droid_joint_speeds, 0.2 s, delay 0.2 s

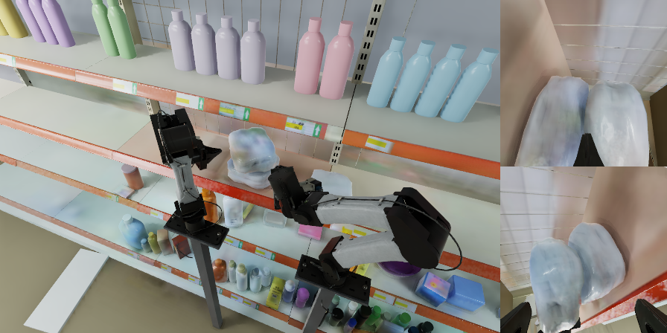R joints 72 58 21 6 41 106, 193 5 135, 83 41 -39, -31 -25 -92, 91. L joints 45 87 24 10 78 -40, 285 281 100, 78 -61 -17, 15 -8 99, 0. Camera -435 -141 811, 67 27 -69, 38 -93 0

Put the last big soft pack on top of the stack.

[-0.30, -0.61, -0.14, -0.56, -0.11, 0.07, 0.02, 0.00, 0.00, 0.00, 0.00, 0.00, 0.00, 1.00]
